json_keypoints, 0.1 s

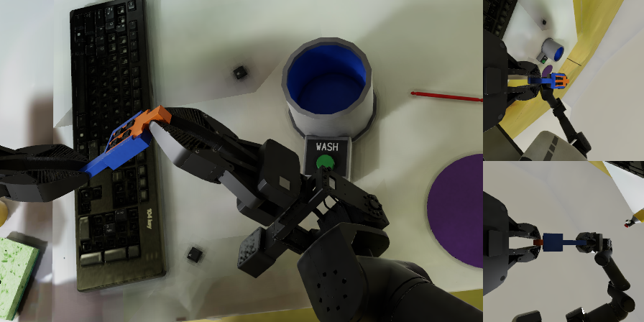R 368 -27 275, 42 69 59, -83 4 55, 16. L 343 88 232, -11 -99 -10, -83 3 56, 15. Camera 117 -222 849, 31 18 -93, -9 -97 -22
{"right": {"points": [317.1, -109.6, 203.9, 382.7, -28.0, 265.2, 353.0, -26.7, 284.9]}, "left": {"points": [355.9, 206.4, 243.8, 328.8, 88.2, 241.7, 357.8, 87.1, 222.2]}}

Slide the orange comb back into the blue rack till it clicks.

{"right": {"points": [315.7, -104.0, 201.1, 374.7, -22.0, 266.6, 358.1, -21.4, 277.7]}, "left": {"points": [355.6, 205.5, 244.2, 334.4, 87.1, 238.0, 351.0, 86.4, 226.9]}}
